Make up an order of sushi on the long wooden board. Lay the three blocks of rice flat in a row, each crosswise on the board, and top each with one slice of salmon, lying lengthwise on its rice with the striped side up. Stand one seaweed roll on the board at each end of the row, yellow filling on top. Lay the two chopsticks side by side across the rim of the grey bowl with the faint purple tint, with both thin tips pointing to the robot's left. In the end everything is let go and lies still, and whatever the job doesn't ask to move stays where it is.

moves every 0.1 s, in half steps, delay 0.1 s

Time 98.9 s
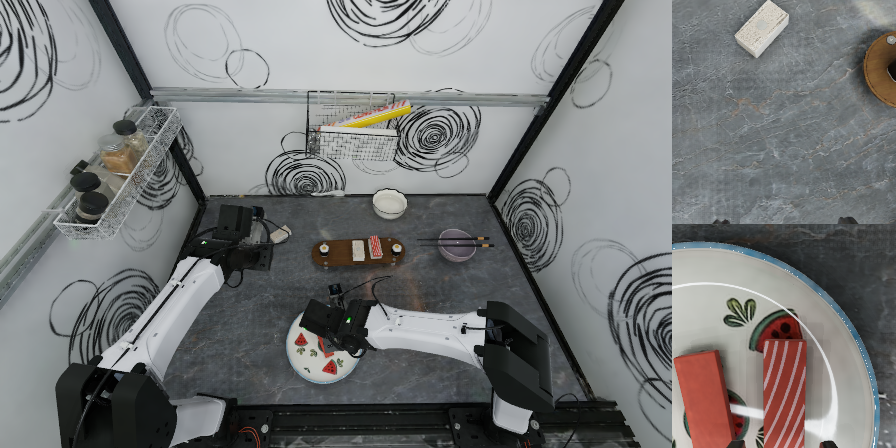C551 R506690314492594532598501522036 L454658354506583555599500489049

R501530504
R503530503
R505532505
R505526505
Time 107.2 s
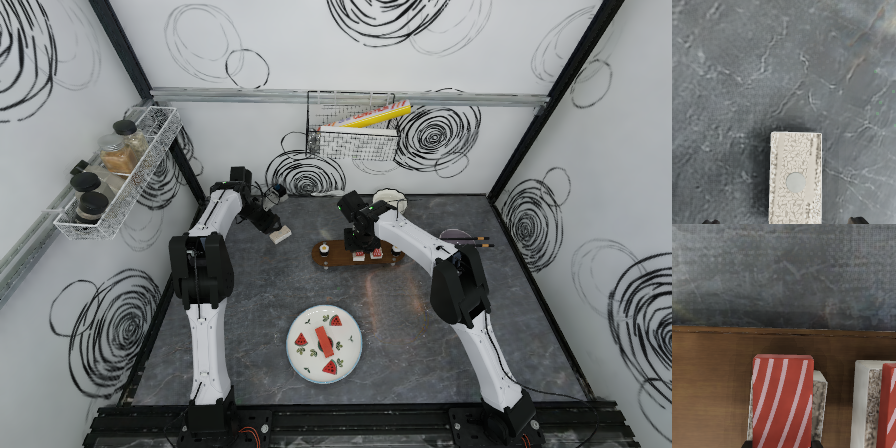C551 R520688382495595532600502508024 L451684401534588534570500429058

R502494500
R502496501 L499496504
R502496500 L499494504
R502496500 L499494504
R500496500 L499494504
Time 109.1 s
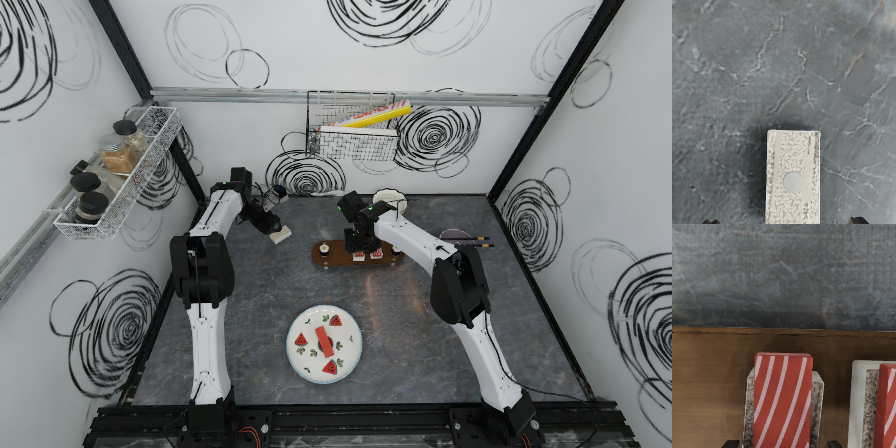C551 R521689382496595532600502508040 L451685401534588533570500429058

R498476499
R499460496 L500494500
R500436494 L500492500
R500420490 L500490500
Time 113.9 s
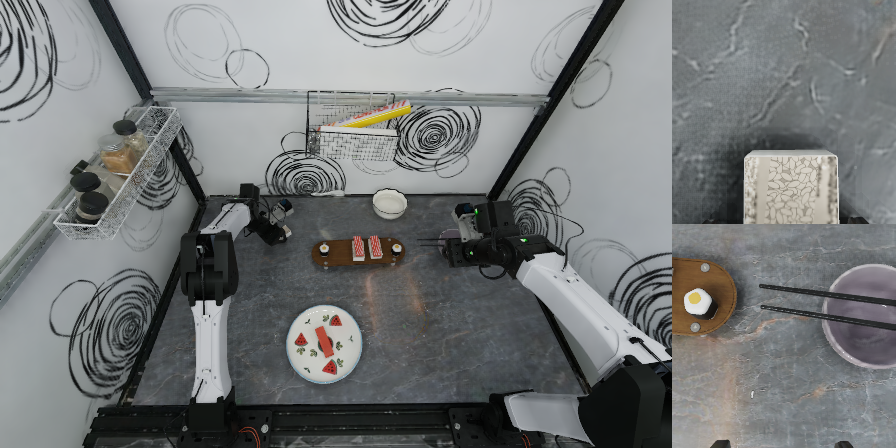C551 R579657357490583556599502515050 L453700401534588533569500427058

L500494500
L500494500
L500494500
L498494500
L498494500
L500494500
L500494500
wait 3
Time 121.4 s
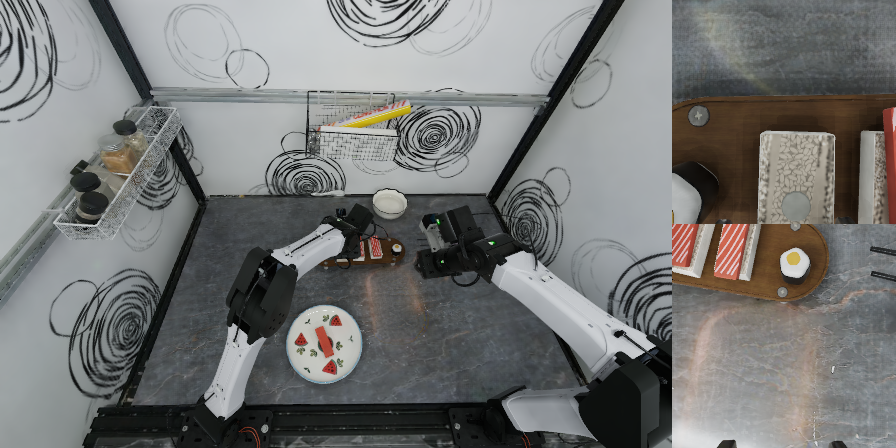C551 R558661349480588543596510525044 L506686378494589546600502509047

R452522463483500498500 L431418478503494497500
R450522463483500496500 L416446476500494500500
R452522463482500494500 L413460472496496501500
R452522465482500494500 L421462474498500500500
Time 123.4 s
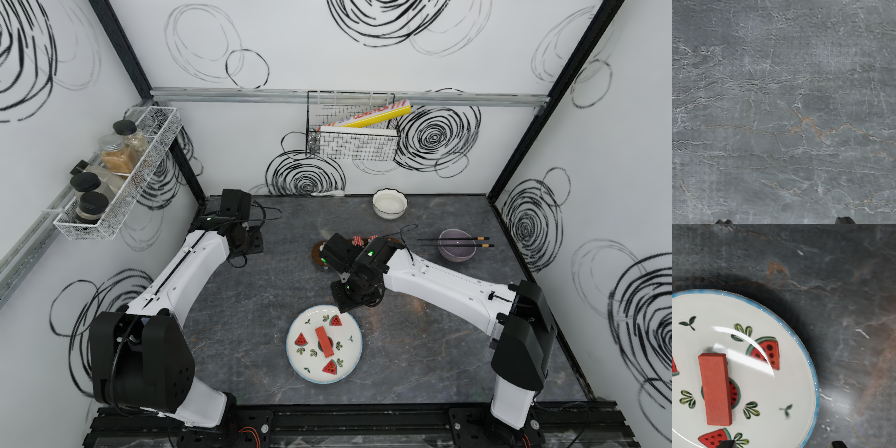C551 R509672327484598509593512536044 L439662364485587547596501529047

R464526455487498481500 L437468487510510500500
R470526456486498479500 L444470489510510500500
R478524460489500480500 L453468493510510500500
R487522466489500480500 L466472496508512500500
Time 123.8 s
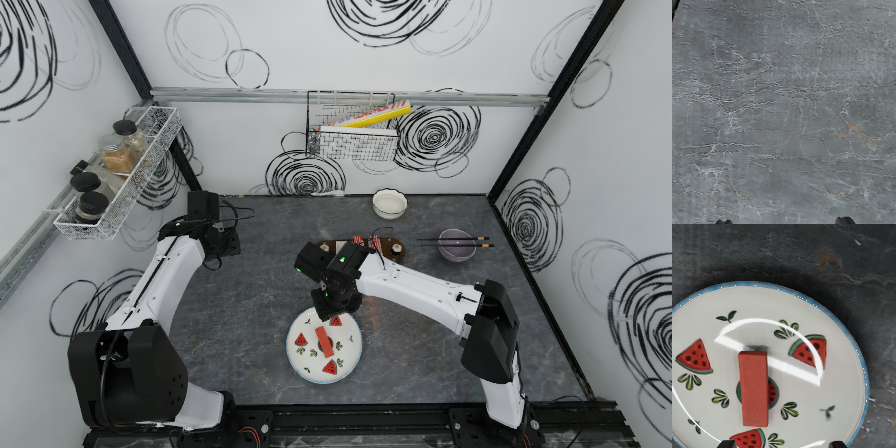C551 R499675322487599505592510538044 L426660361483586548595501532047

R505518472491502482500 L487476499508512500500
R508516475492500483500 L492478500508512500500
R508516475492500483500 L494476501508512500500
R502518477492500483500 L490476500510510500500
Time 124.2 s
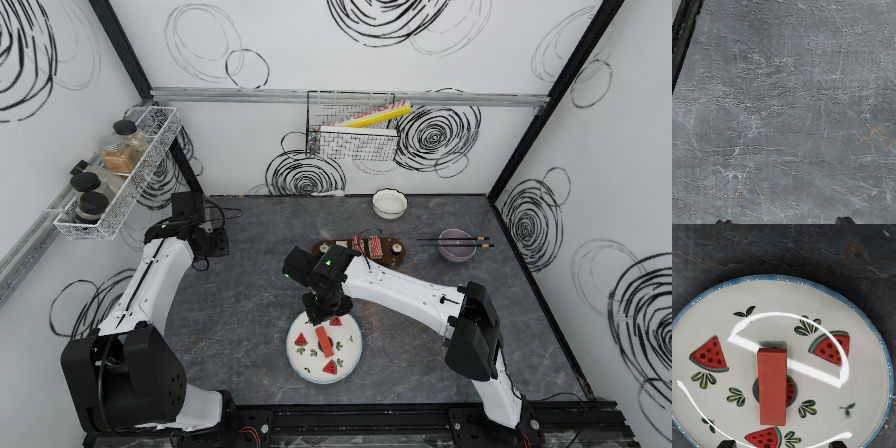C551 R495675320490599503592508538044 L420659360483586548595501531047

R504520474492500485500 L490476500510508500500
R508520473492500483500 L492476502510508500500
R510518475494498485500 L495476503510508500500
R507516478494498485500 L495476503508508500500
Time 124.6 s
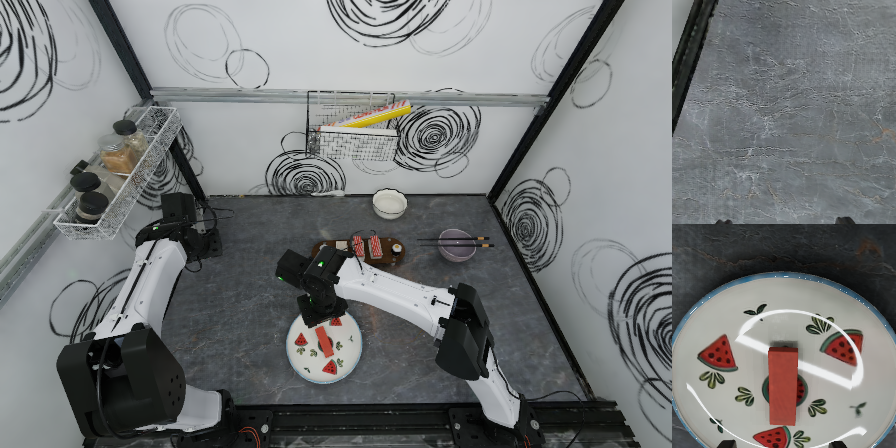C551 R493676319492600502592507538044 L417658359482586549595502532047

R509518477494498485500 L497476503508510500500
R512518481494500485500 L501476506508510500500
R517518484495500487500 L506476507510510500500
R519516485495500487500 L510476508510508498500
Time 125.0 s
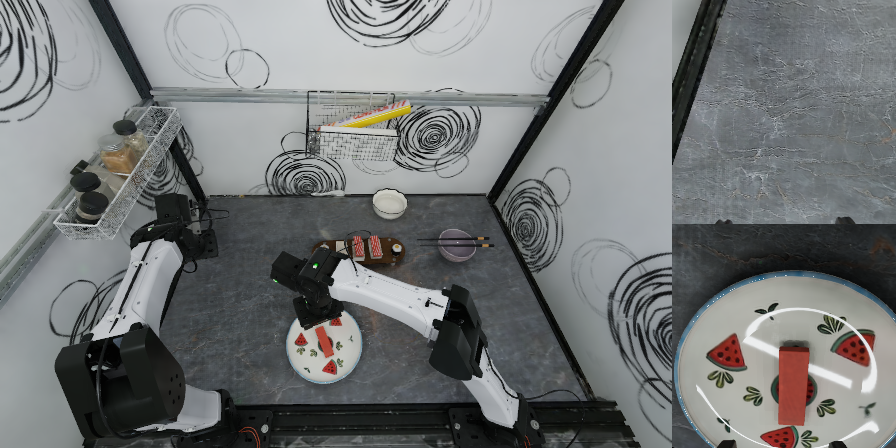C551 R491676318493600501592506539044 L414658358482586548595502531047

R517514485495500487500 L510476508510508498500
R517514485495500487500 L510476508510508498500
R517514485495500489500 L510476508510508500500
R517514487495500489500 L508478506508506500500
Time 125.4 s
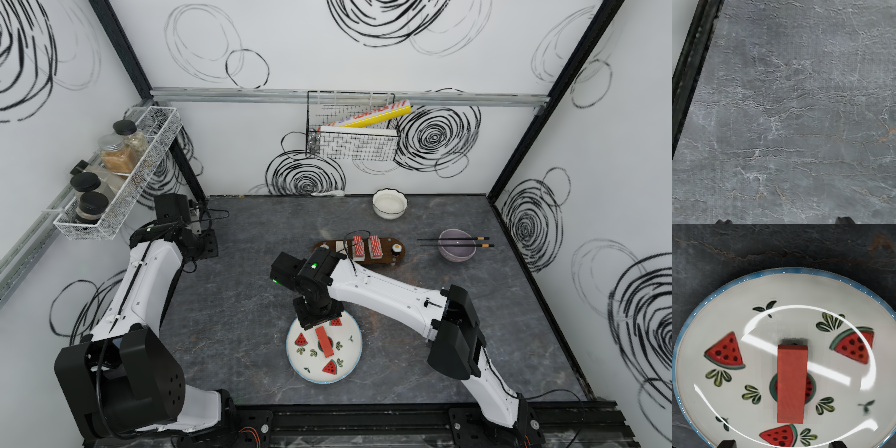C551 R492677317495600500592505539044 L415658358483585549595502530047

R512510491498500492500 L506484507506504500500
R511510493499500494500 L503492505
R507508496 L501496504
R506506499 L501496504
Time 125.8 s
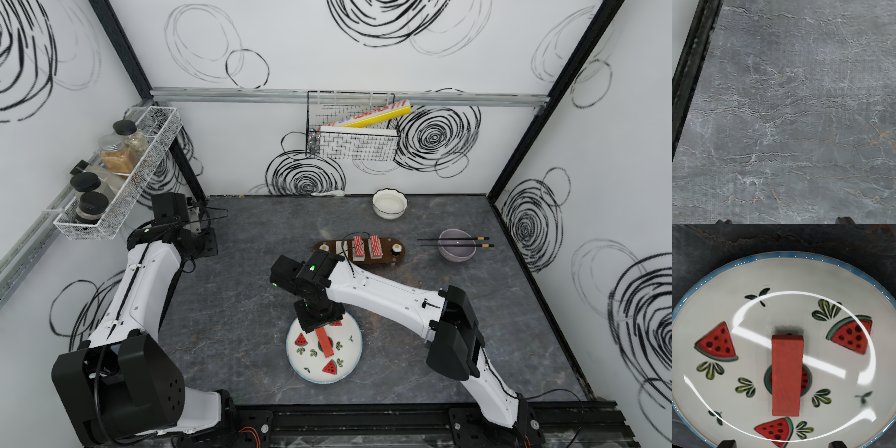C551 R493678316498600499592503539044 L416656359484584552596501528047

L500496502
L500496502
L500496502
L500496502
L500498502
R499498502 L500498502
R499498502
R499496502
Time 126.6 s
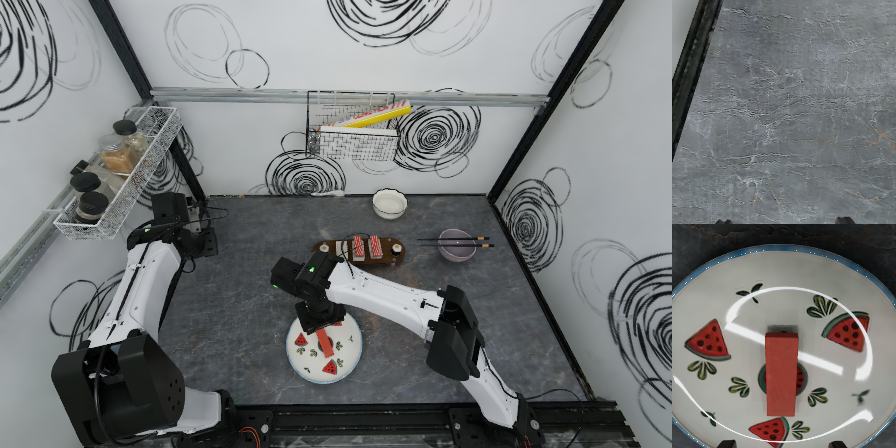C551 R494679316499600499592501539044 L416656359484584553596501528047

R497496503
R496496501
R496496501
R496496501
R498496500
R498496500
R496522501
R494550501
R496566501
R493562504
R487552505
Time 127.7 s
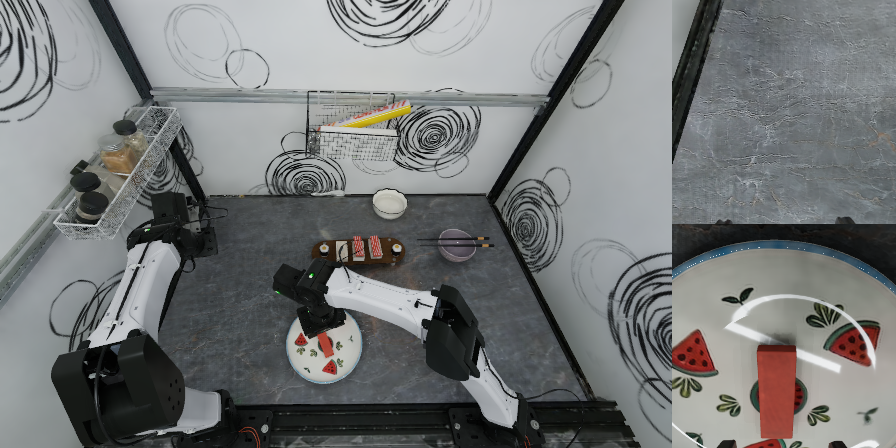C551 R494686315501600498592500539044 L416655359484583553596501528047

R487534505
R491532504
R494534501
R498536500
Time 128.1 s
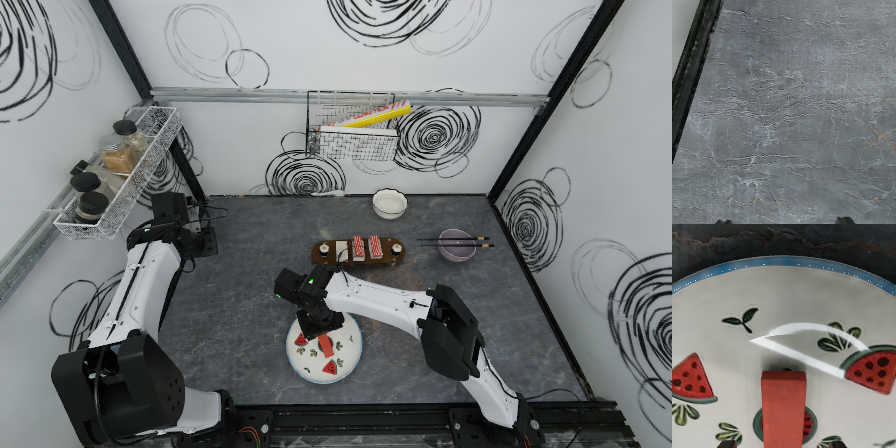C551 R493691316498600499592502539044 L416655359484583553596501528047

R500536500
R500532500
R501534498
R501536498
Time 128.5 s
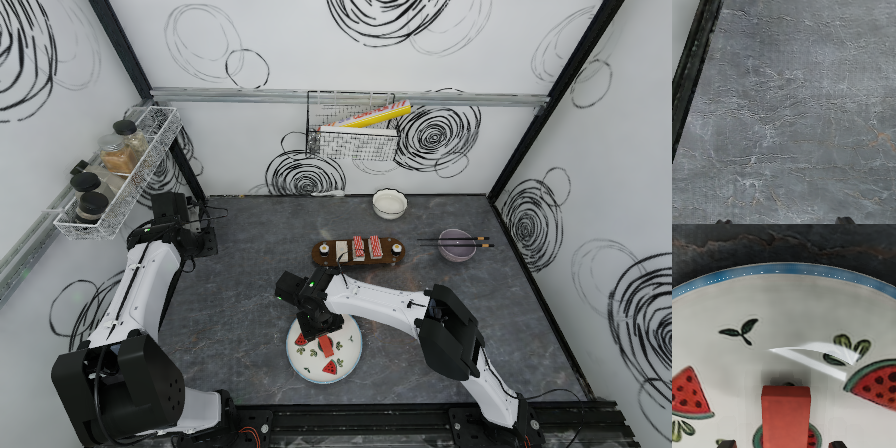C551 R493693316497600500592503539044 L416655359484583553596501528047

R503538497
R503532497
R503526497
R503522497
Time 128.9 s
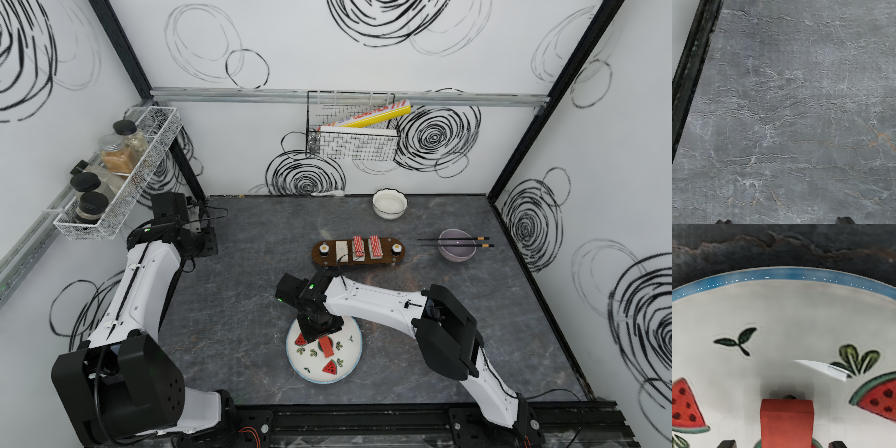C551 R492695316497600500592503539044 L416655359484583553596501528047

R505520497
R505520497
R505518497
R503512497
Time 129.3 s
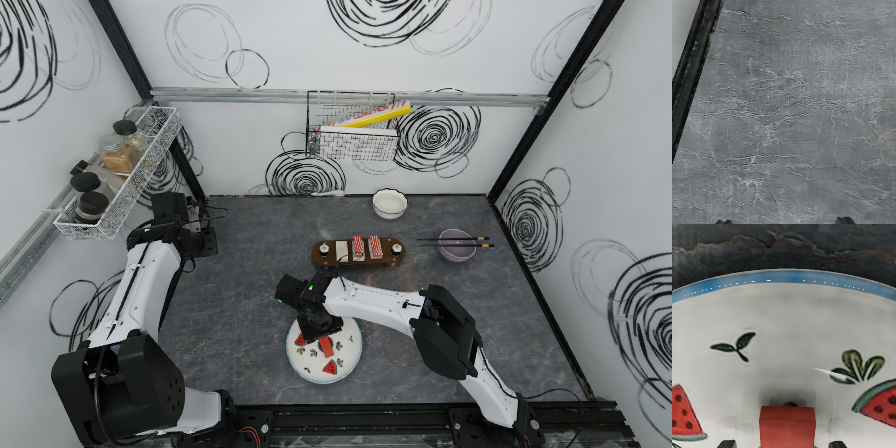C551 R493697316497600500592503539044 L416655359484583553596501528047

R502504500
hold
hold
hold
R502500500500500500471 L516502500508500490500
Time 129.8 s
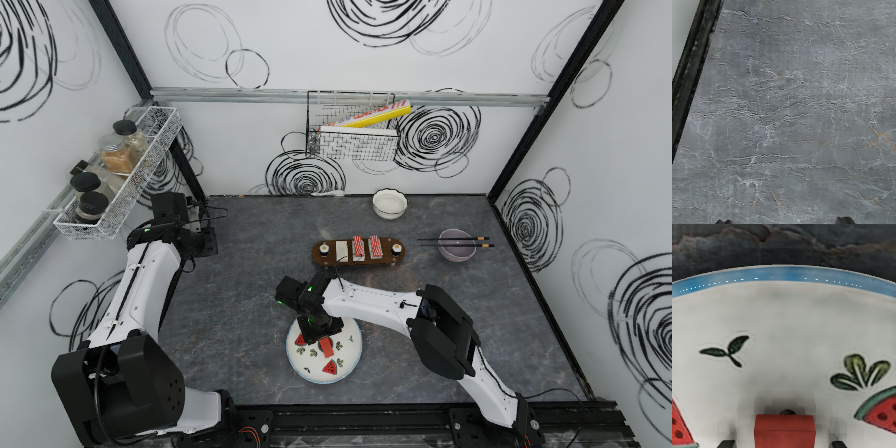C551 R493698316498600499592502539044 L416655359484583553596501528047

R502500500500500500471 L533502498516498480500
R502500500500500500485 L548504494522498472500
R502500500500500500492 L557506490524498465500
R502500500500500500492 L563502497526498463500
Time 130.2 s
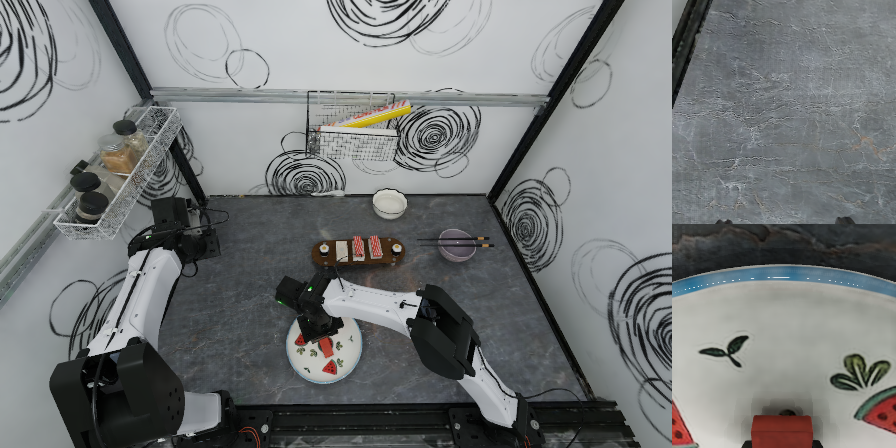C551 R493698316498600499592502539024 L419656359489581558595492529047

R502500500500500500492 L564500501527500460500
R502482500 L566500502525500461500
R502464500 L566500500525502459500
R502444500499504504490 L566498500522504457500
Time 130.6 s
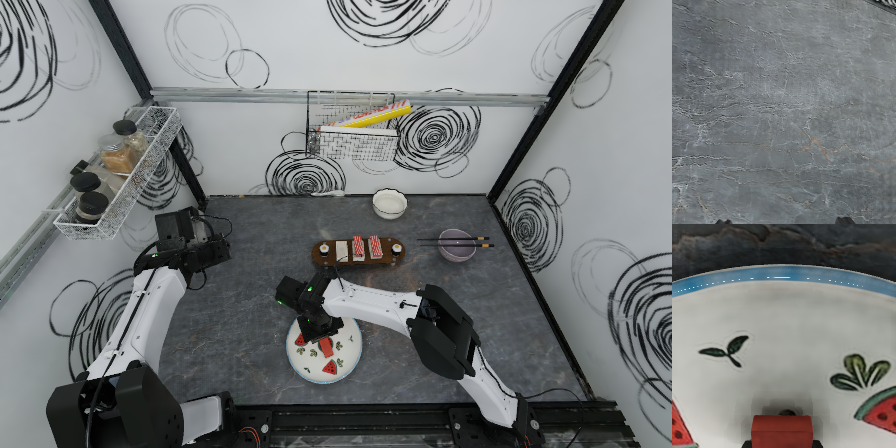C551 R493698316499600499592502539024 L427656358502574567592472528047

R500422502498506509490 L566498500522504457500
R495414512498516523490 L568498500520506458500
R492408518495524538490 L569498497520508456500
R494412524494530549490 L567496498520508456500
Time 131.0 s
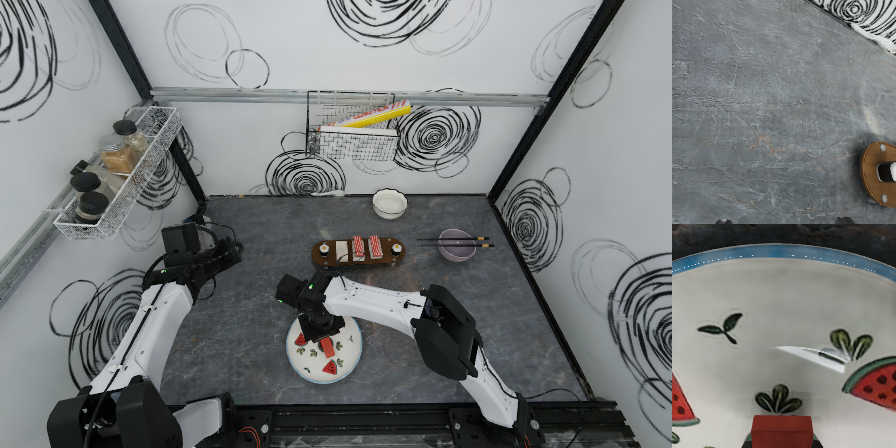C551 R494694315498600498593503536024 L436657357516566574585453523047

R494426532493534553490 L567494496518510456500
R485436539492534558490 L569492495518512456500
R477440541492530560490 L569492495516514455500
R472438544493528562490 L569492495514516455500
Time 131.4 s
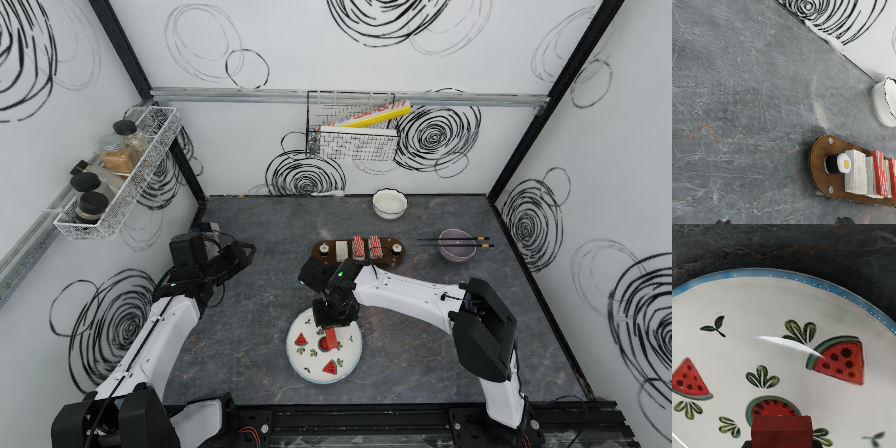C551 R498688319479598497596521519024 L444658357531555577574435517047

R471434548494526565490 L570492493512516456500
R471430550496524567490 L570492493512518456500
R472426552497522569490 L570496491510520456500
R470422555499520570490 L568496491506522457500
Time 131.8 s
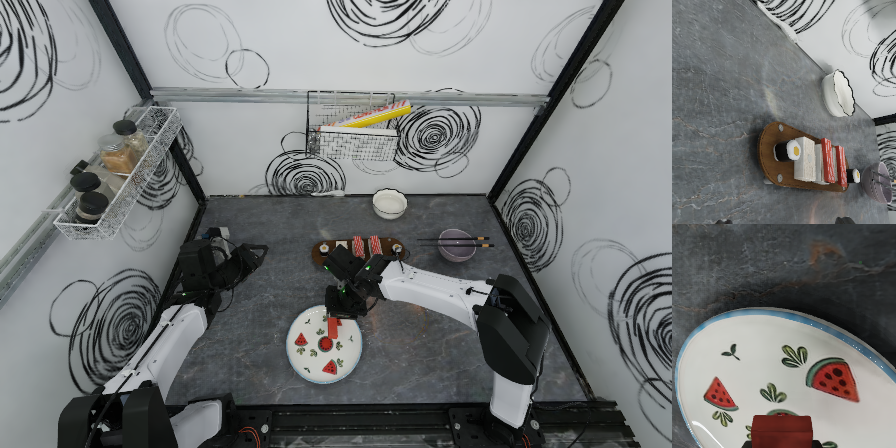C551 R500686325457590497590543502024 L454657356546543577560421508047

R471420557499518572490 L569498489504524458500
R473416558501516572490 L569498487502526460500
R474412560502512574490 L570500485502526460500
R475408564506508575490 L568500485501528461500
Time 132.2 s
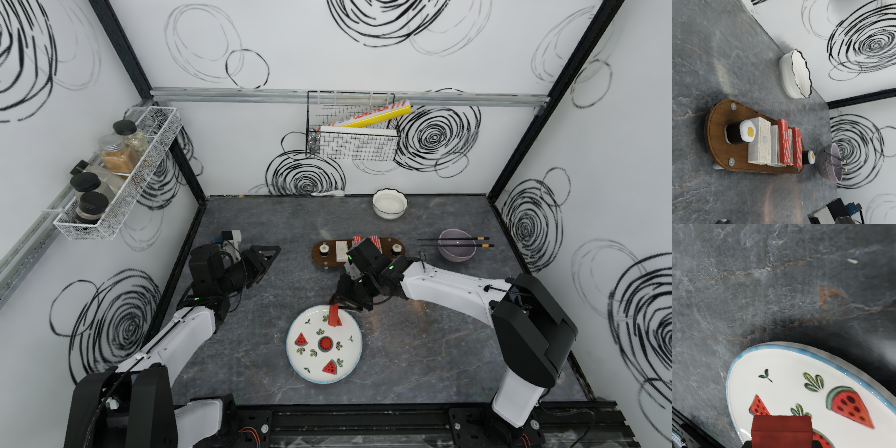C551 R501683332436577501576564488024 L463657355561532573544410502047

R477404565509506576490 L570498483501528461500
R481400566511502578490 L568494483499530463500
R484394568513498577490 L567492481500532465500
R489392571517494578490 L567492479498532467500
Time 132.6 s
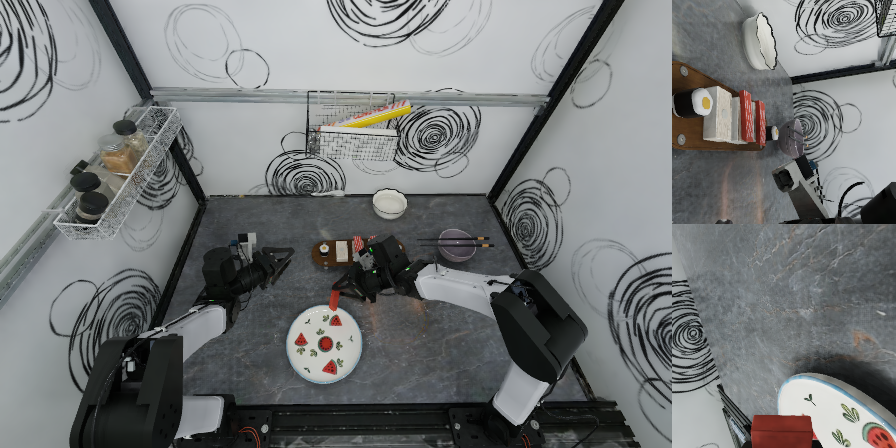C551 R502679341418556506554582480024 L472658355574521564528404499047

R493402572519490576490 L566494477496534468500
R498416566521484567490 L562496476495534472500
R500420558523480560490 L554494478494530477500
R501416547526478553490 L547490480497526480500
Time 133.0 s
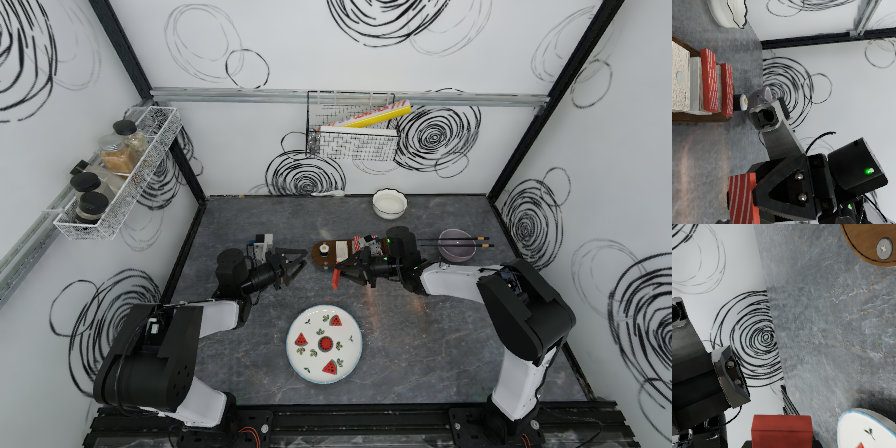C551 R503674352405529510527594480024 L482660354585511551513401500047

R497416530527482541490 L532484486501520485500
R496414526529482534490 L524486490501516487500
R498420523530482528490 L523488492500514490500
R503432528527484524490 L525494492500514492500
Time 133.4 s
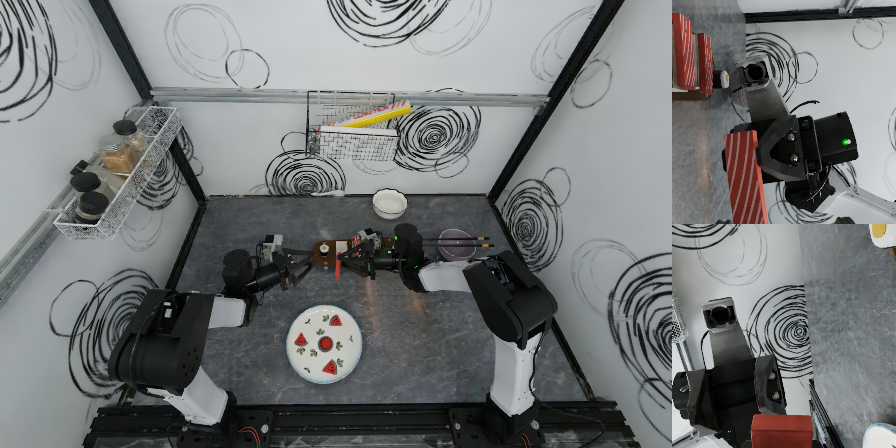C551 R503669357401513506512598485024 L486659352590506544506400501047

R507448527523486519490 L522496490499514494500
R507454521521488517490 L518498491499512494500
R505454519521488517490 L517498492499512494500
R505454519521488517490 L518502491499512494500
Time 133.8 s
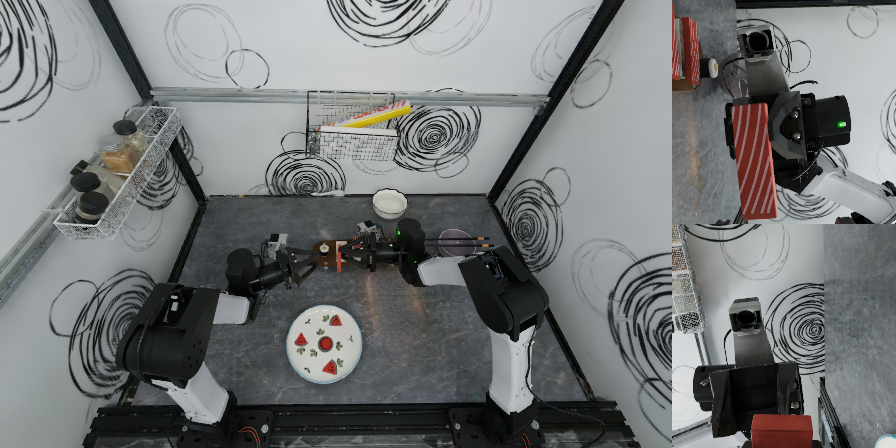C551 R504666361400507503506599489024 L489658352592503539503400501047

R507454519522490515490 L518502491497512495500
R508456515522490513490 L515500492499508496500
R506460509519492510490 L509498494500506498500
R504464507516494508490 L505500495
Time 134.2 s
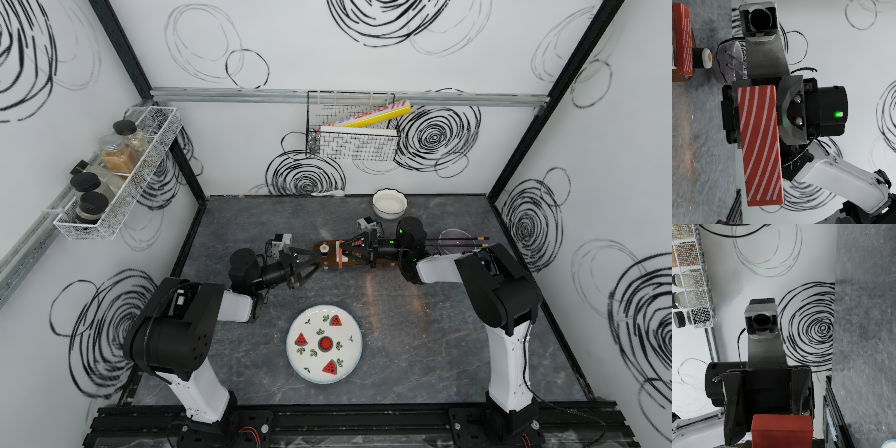C551 R504664363400503501502600492024 L491658352593501536501400502047

R501470506516494506490 L505502495
R501470506516494506490 L505502495
R502470508516494506490 L505502495
R503474505514496507490 L503502497
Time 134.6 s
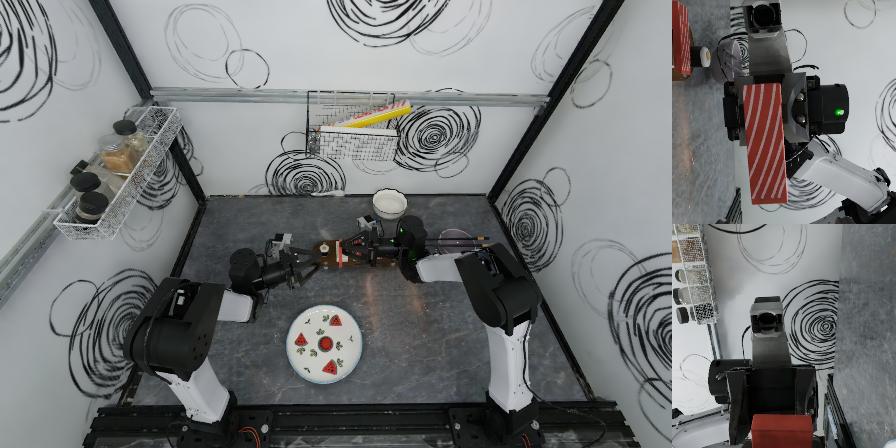C551 R504663363400501500501600494024 L491658352594501535500400502047

R503486503509498504490 L503502497
R502496501
hold
hold
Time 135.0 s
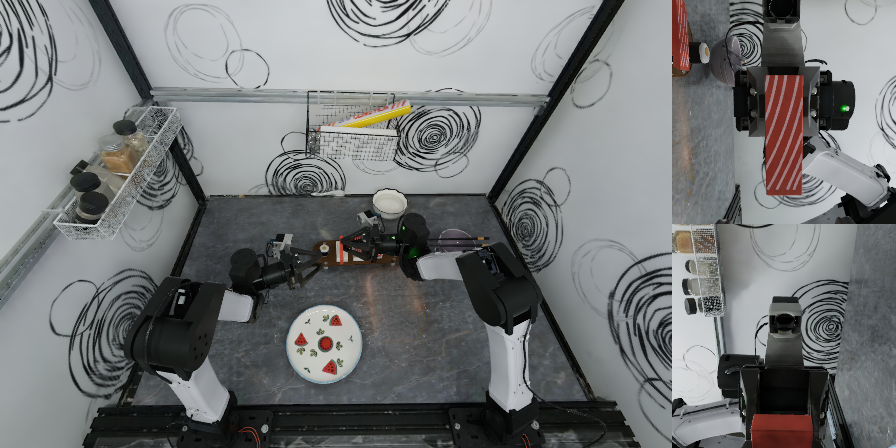C551 R504660364400499498499600499024 L491658351594501534500400502047

hold
hold
L518500508
L536498514
L544498518502498500500
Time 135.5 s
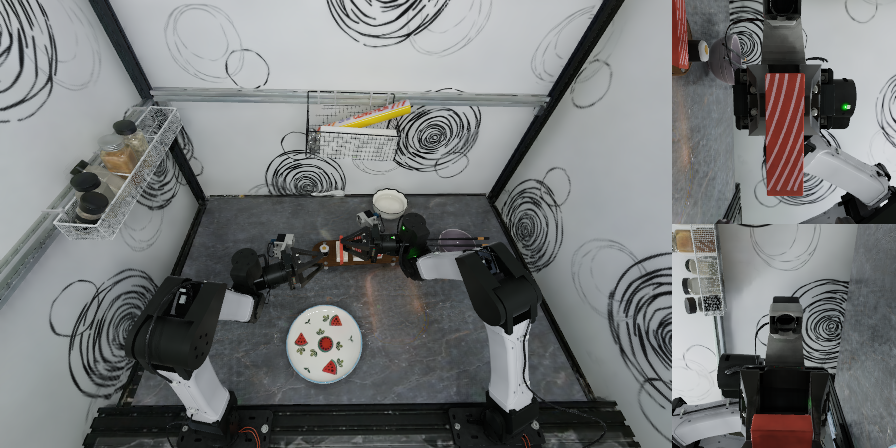C551 R504660364400499498499600499024 L493658351595501533500400502047

L527500518
L515502521498492500500
L514500521500492500500
L517498520500492500500
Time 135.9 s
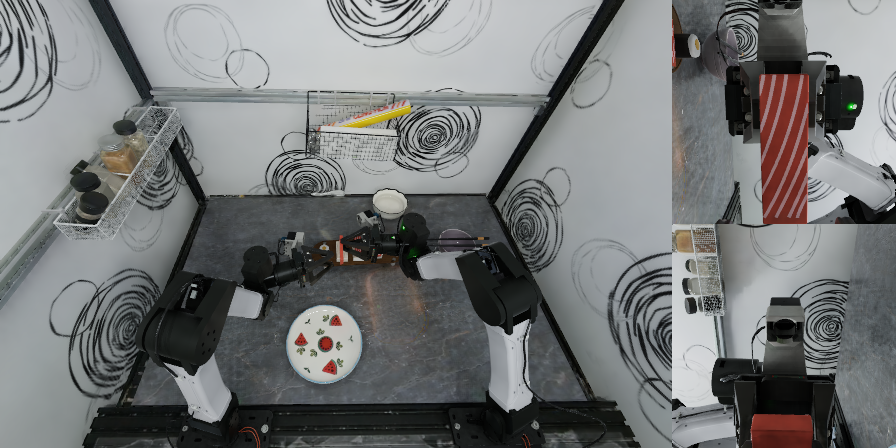C551 R504660364400499498499600499024 L499658352595500531500400501047

L516502517498494500500
L512504516496494501500
L510504516496494501500
L512506516496494501500
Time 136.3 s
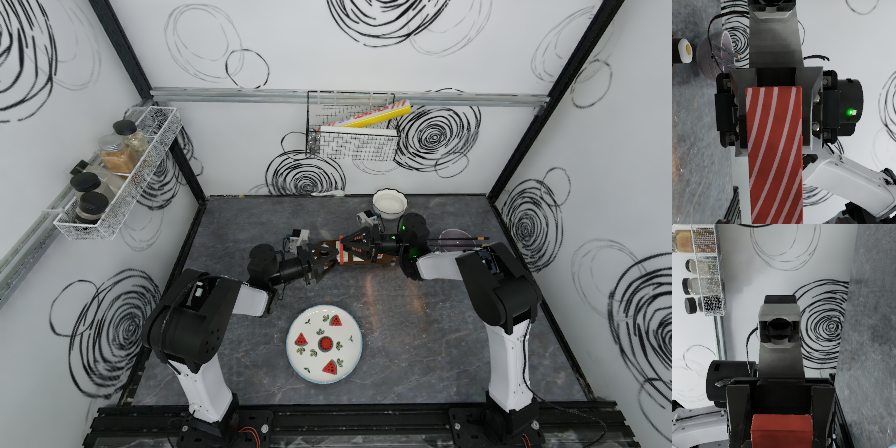C551 R504660364400499498499600499024 L502657354595500531500400499047

L514508515496494501500
L507510513494494501500
L501508512494494501500
L497506511494494501500
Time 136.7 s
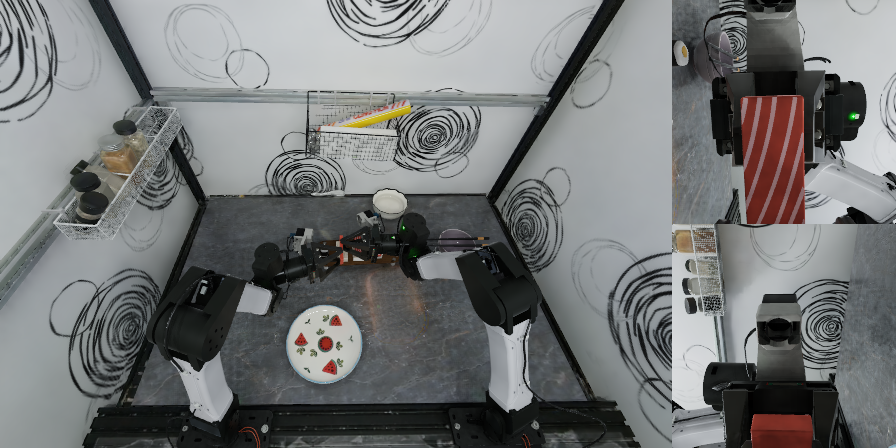C551 R504660364400499498499600499024 L504657354595500531500400499047

L496506509496494501500
L496506509496494501500
L496506507496494501500
L498506507496496501500
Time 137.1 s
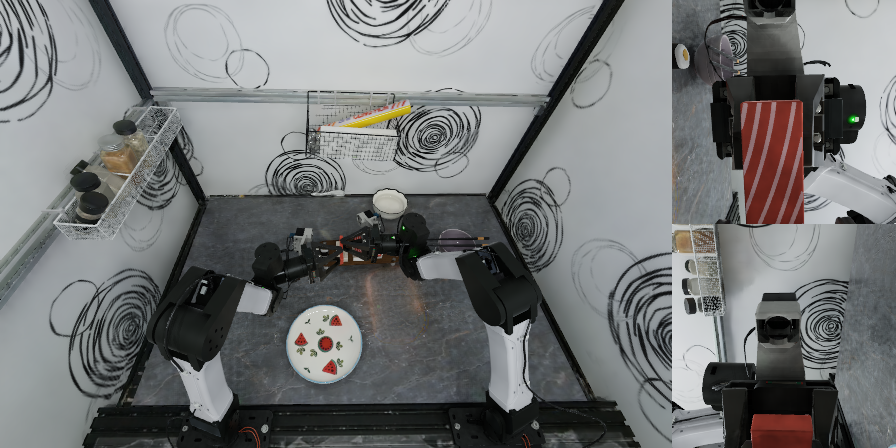C551 R504660364400499498499600499024 L504657355595500533500400499047

L499506504
hold
hold
hold
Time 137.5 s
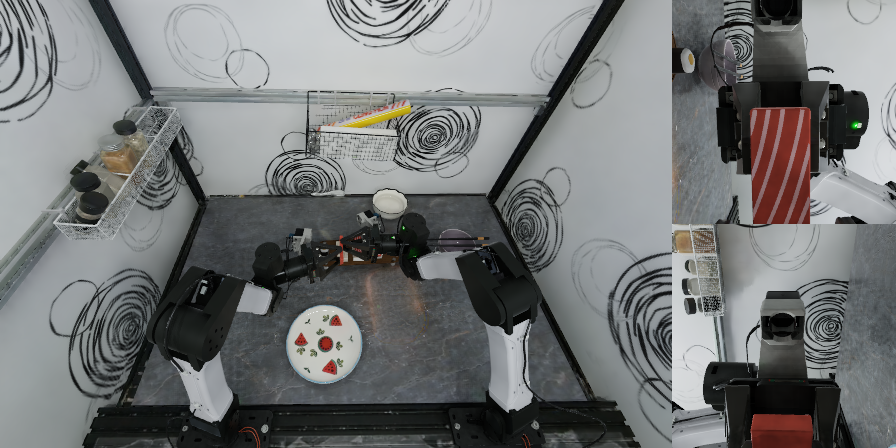C551 R504660364400499498499600499024 L504658356594501534500400501047

hold
L500500500500500500468
L500498498500500500468
L500498498500500500483
